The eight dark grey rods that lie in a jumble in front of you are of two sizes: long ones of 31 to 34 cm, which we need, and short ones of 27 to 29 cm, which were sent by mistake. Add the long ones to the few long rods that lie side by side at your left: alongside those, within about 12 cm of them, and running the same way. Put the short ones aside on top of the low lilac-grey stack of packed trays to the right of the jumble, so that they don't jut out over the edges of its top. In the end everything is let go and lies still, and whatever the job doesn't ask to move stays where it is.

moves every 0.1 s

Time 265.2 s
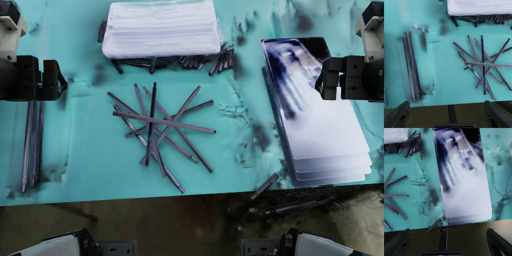C564 R569601318500589545600501496093 L431603318502589546600497501093

R486508503499496500495
R472516506499491500495
R453529509498482500489
R442533510498476500492
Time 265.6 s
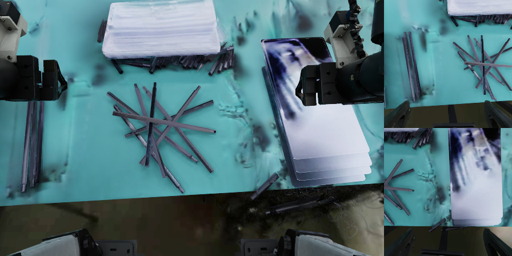C564 R558608319494591540599502511084 L431603318502589546600497501093

R437533513500471499488
R436533515501466499492
R437534517500462498488
R436537518499459498492
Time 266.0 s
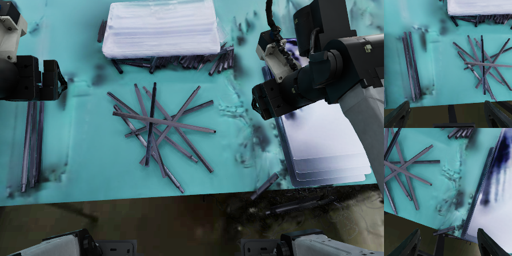C564 R537620322483593533589501545069 L431603318502589546600497501093

R434538518498456498489
R433539516498455498492
R432538514499454499488
R430537514499453499492
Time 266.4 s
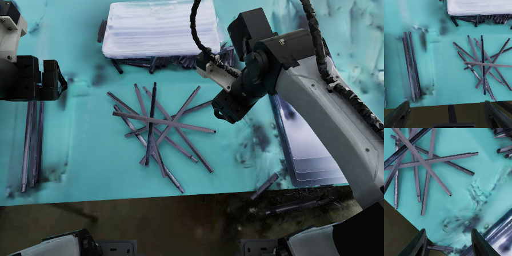C564 R517635325475595517561501579055 L431603318502589546600497501093

R429533515501455499488
R428531516502457500492
R436528513502464500491
R444527510501470500495
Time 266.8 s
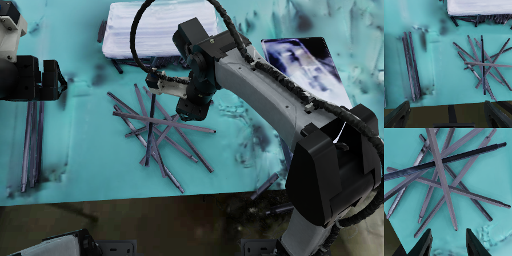C564 R495647329474596506524500597042 L431603318502589546600497501093

R457521507500478501500
R467516504500484501500
R477510502499490502500
R483507500499493502500
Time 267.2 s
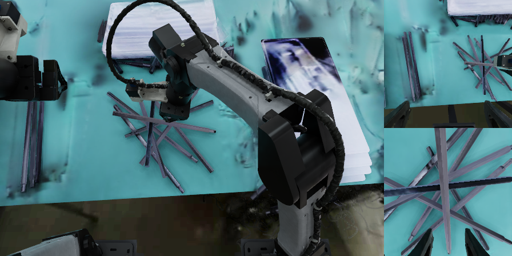C564 R485653331473596504509499600041 L431603318502589546600497501093

R489504499498496502500
R492502497498497501500
R494501497498497501500
R495501496498498501500
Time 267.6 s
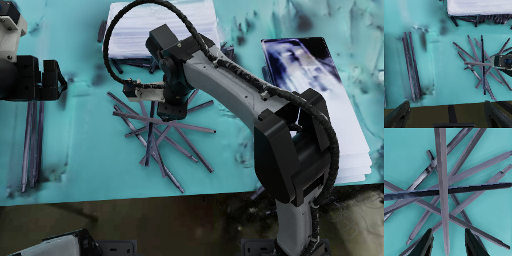C564 R484653332473596504508498600041 L431603318502589546600497501093

R496502496497498501500
R496502496497498501500
R497502496497498501500
R498501495
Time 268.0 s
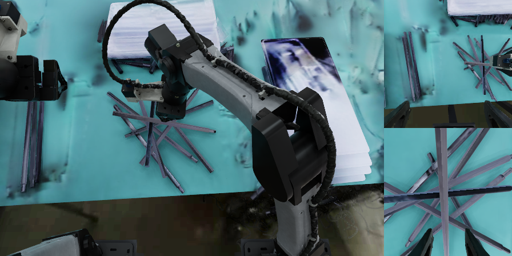C564 R483653332472596503506499600041 L431603318502589546600497501093

R500500496
R500500497
hold
hold
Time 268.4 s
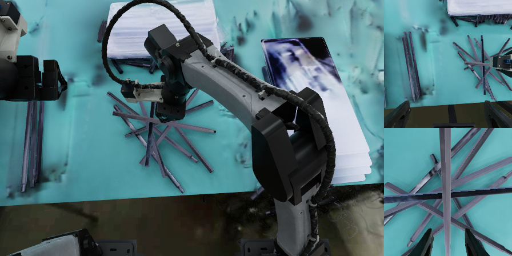C564 R483653331471596501506500600041 L431603318502589546600497501093

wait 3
R498510500
R495519499
R493525498
R494529498
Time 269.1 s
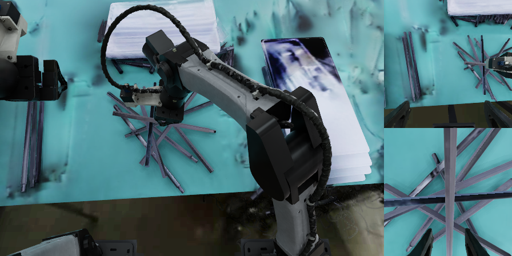C564 R481658330472596500504501600041 L431603318502589546600497501093

R494525500
R495521503
R496516504
R497514503
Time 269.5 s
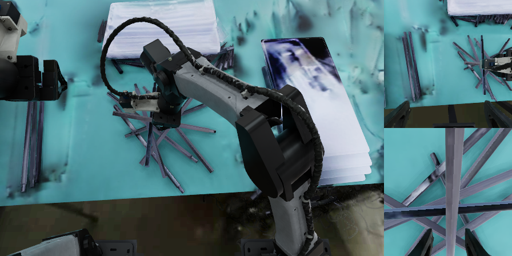C564 R480663330472596500503501600041 L431603318502589546600497501093

R500511502
R501508501
R501506500
R502506500
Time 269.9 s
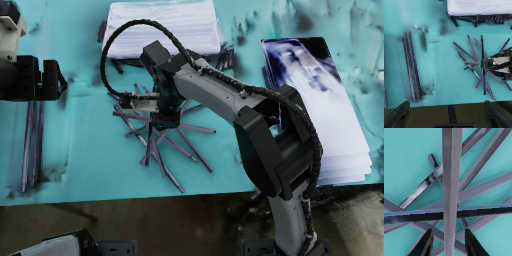C564 R479664330471596501503500600041 L431603318502589546600497501093

R502506499
R502506499
R502505499
R501502500
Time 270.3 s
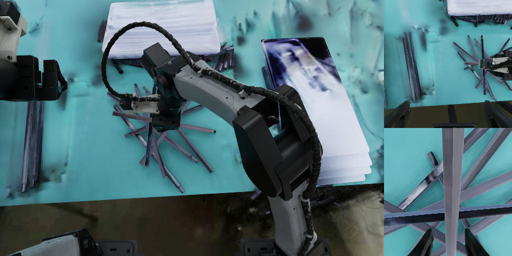C564 R479665330471596500505501600041 L431603318502589546600497501093

hold
hold
hold
hold
hold
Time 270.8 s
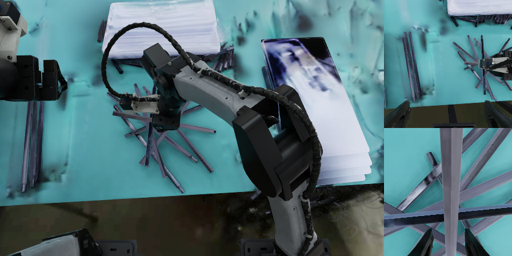C564 R479665330472596501506501600041 L431603318502589546600497501093

R501500501501499499460
R501500500500499499460
R501499500500499500482
R500499499500499500489
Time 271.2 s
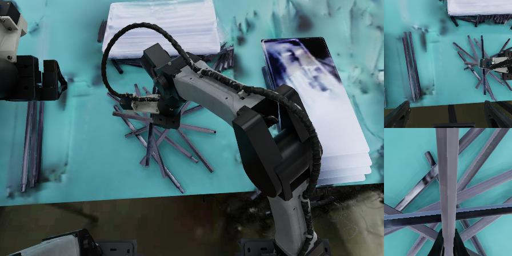C564 R479665330472596501506500600012 L431603318502589546600497501093

R500499499500499500489
R500500499500500500489
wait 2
R501483499
R501467499
R512445503500503500490
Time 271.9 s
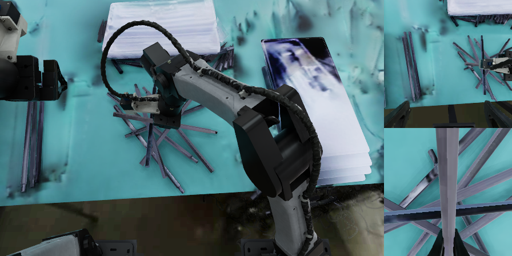C564 R480663329474596499506502600012 L431603318502589546600497501093

R522428508502507500490
R549439512502514498490
R575456515501521497490
R591475517499528495490
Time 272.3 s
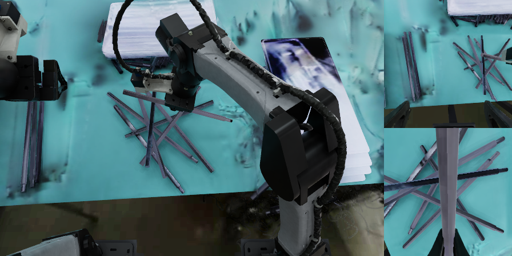C564 R493648335474597504518500598012 L431603318502589546600497501093

R594488516498532493490
R589492515497534493490
R585490515498535493490
R586487516499537494490
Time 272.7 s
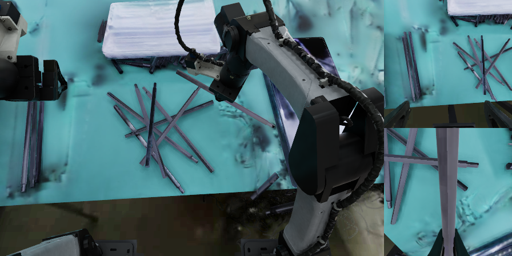C564 R522649342484599506551503586012 L431603318502589546600497501093

R587486516498539493490
R588485516498539494490
R587484518497539494490
R586489519496538495490
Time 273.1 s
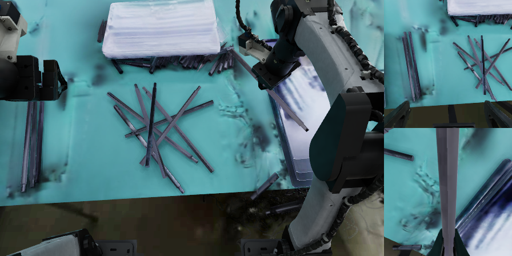C564 R550645349493599509581500559012 L431603318502589546600497501093

R586497517493537495490
R585499513492535496490
R585497512492532497490
R578501509497527497490
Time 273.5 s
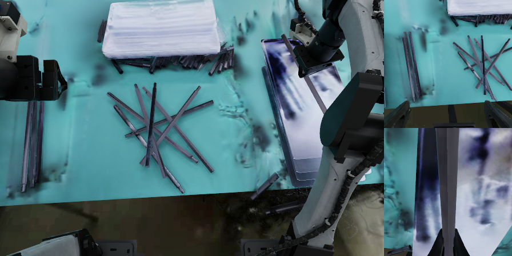C564 R577646359499600507596499528012 L431603318502589546600497501093

R570507505501523497490
R545519498496515499490
R527525501493508501490
R513526504494504501490
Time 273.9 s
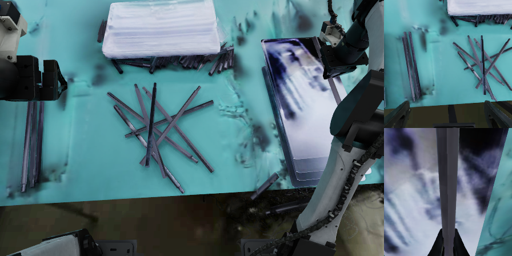C564 R593652360501600503599499513012 L431603318502589546600497501093

R504524500496502501490
R502515497
R503510500
R504500504503502498490
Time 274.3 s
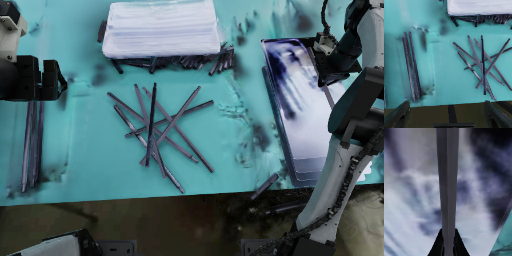C564 R592659358499600497599501513012 L431603318502589546600497501093

R504499503502502498490
R504499503502502499490
R504498502502502499490
R504498503502502499490
R504498503502502498490
R503498503
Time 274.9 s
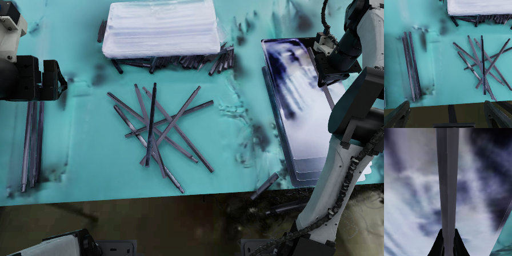C564 R592659358499600498599501512012 L431603318502589546600497501093

R503498503
R503498503
R502498503
R502498503
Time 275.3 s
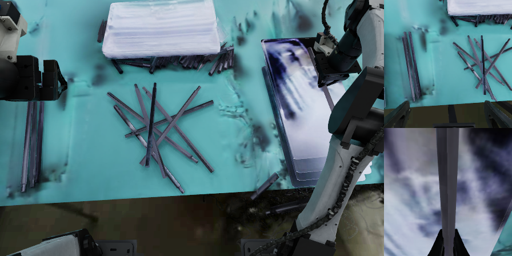C564 R592659358499600498599501511012 L431603318502589546600497501093

R502498503
R502498503
R502498503
R502498503
R502498502
R502498502
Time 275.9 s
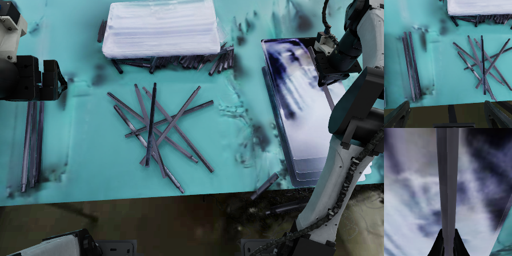C564 R593659359500600499599500511012 L431603318502589546600497501093

R501499502
hold
hold
hold
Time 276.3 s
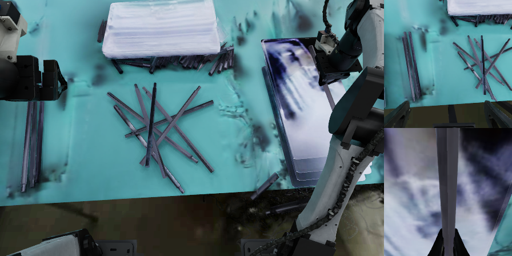C564 R593658360501600500599499511012 L431603318502589546600497501093

R499500498
R499500498
R498500497
R498500497
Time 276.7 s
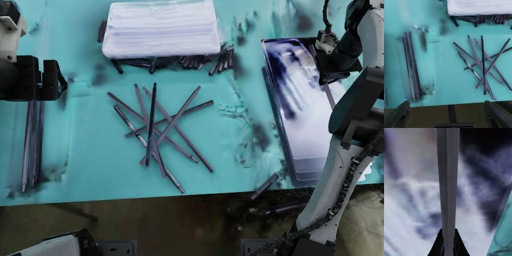C564 R593658360501600501599499511012 L431603318502589546600497501093

R498500497
R498500497498500502514
R498500497498500502509
R498500498499500501507
R496502497
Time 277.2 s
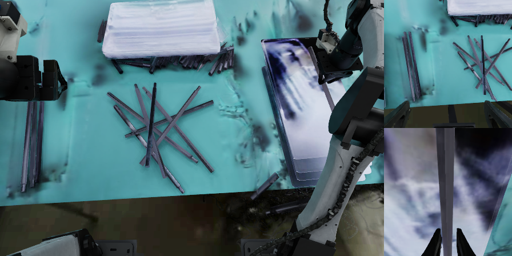C564 R594658361502600501599498511021 L431603318502589546600497501093

R497502497
R497502496
R498502497
R498502498
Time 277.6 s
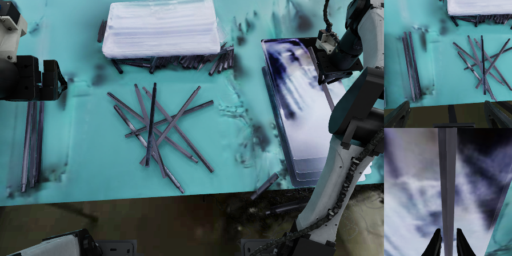C564 R593658360502600501599498511021 L431603318502589546600497501093

R498502499
R499485499502500500500
R499468499504500499500
R478459498505500499500
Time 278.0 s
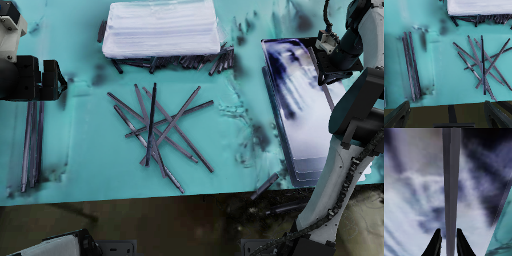C564 R593656359501600500599499511021 L431603318502589546600497501093

R457452497506501499500
R434462493502502501500
R419474491498502503500
R417488490497504504500
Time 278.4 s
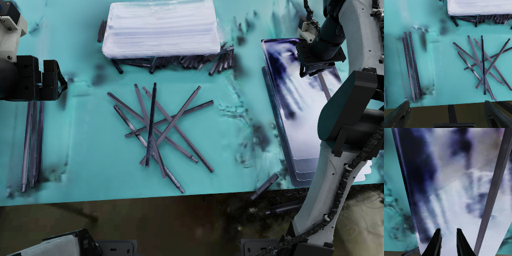C564 R572646358500600501599500514021 L431603318502589546600497501093

R420498488497507504500
R423497487499508503500
R424492492503509503500
R423488496506509503500
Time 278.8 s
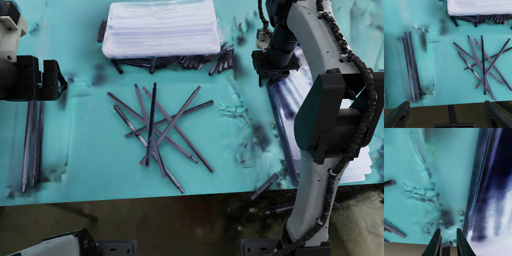C564 R545649351497600494599504512021 L431603318502589546600497501093

R423489497507510503500
R422491497506510503500
R422492497505510503500
R422493498505510504504
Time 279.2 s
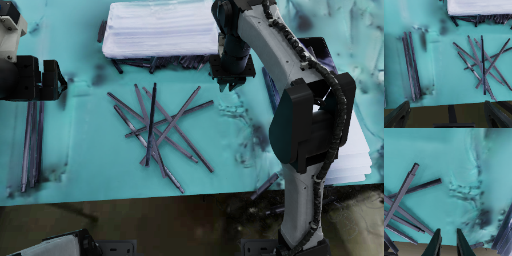C564 R519647346494600496599506509021 L431603318502589546600497501093

R422493500505510504500
R422502500503510503500
R423509498500509502500
R431516496499508501500
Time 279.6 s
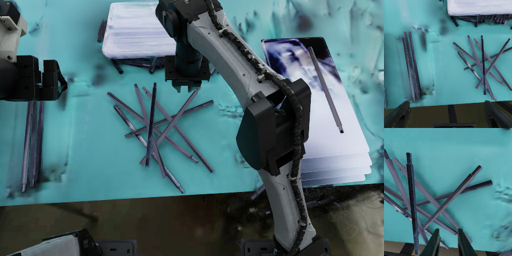C564 R492646344490599501599510506024 L431603318502589546600497501093

R440518495499508501500
R458519496498508500500
R469517499499507500500
R482515502500506499500
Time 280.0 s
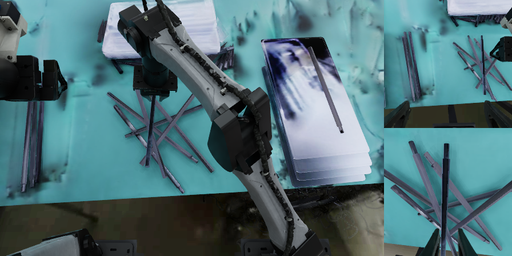C564 R476651341488599499599512503024 L431603318502589546600497501093

R489513502500505499500
R493508503501503499500
R495505504
R496504504
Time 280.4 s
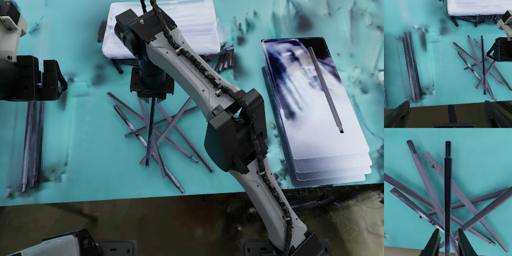C564 R474653341488599499599512500024 L431603318502589546600497501093

R498504504
R498504505
R498504505
R498504505
R499503504
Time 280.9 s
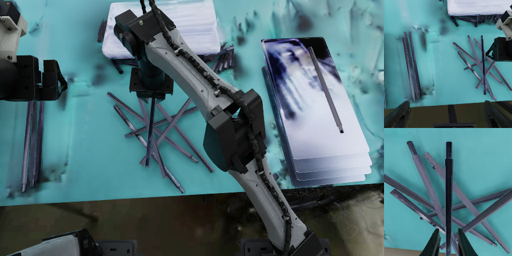C564 R474654341489599499599511499024 L431603318502589546600497501093

R500501503
R500499503
R500499502
hold
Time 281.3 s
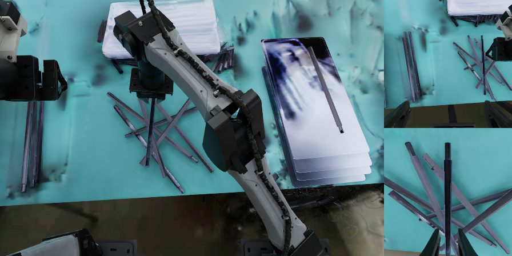C564 R474654341490599499599510499024 L431603318502589546600497501093

hold
hold
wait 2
R499509500499500500500
R499519501498500499500
